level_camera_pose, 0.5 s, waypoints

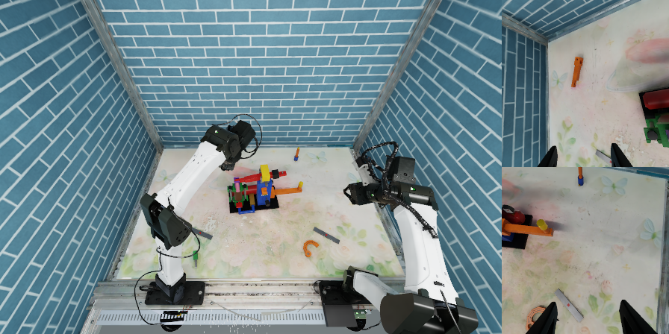R 355 605 398, -15 78 60, 97 0 23, 54. L -134 561 509, -41 73 55, 86 51 -2, 45. Camera 861, 0 77 64, 100 1 0
R589651350485578560597500523054 L466640377459573555586551498045

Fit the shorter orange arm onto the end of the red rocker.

R589651350485578560597501523054 L452670406498583556597514482045
